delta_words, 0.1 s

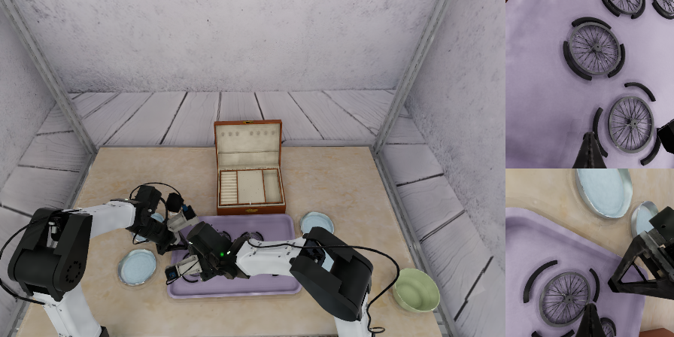R -160 813 367, -56 76 32, -33 -57 76, 0. L -197 838 420, 62 78 0, 40 -32 -86, 0. Camera 869, 1 75 66, 100 -1 0

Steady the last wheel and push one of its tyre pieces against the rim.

R down 11 near 3 tipright 1 L right 4 up 1 away 1 tipright 2
